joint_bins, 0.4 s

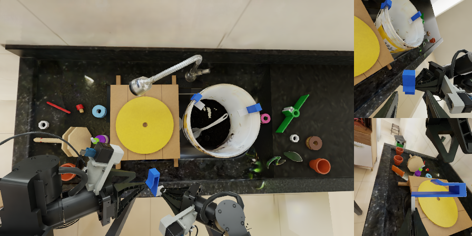R joints 18 81 35 12 -48 -50, 293 -5 206, 30 88 -37, 91 -16 38, 5. L joints -6 95 82 -56 52 3, 344 62 281, 14 -81 -57, -39 -58 72, 43. Camera 459 -10 692, 8 -7 -99, -1 -100 6

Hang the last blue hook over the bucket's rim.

128 128 127 130 128 128 0 128 128 128 128 128 128 117
